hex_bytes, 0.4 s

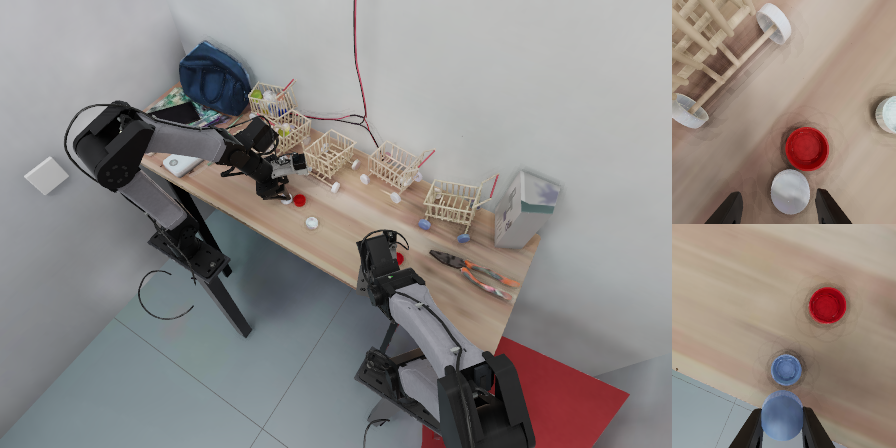R 106 846 354, 5 89 46, 99 2 -16, 27. L -133 864 628, 49 86 11, 13 5 -99, 52. Camera 907, 0 86 51, 100 0 0

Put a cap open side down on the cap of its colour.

88581C93F7C180386FCF180080080080080080071D
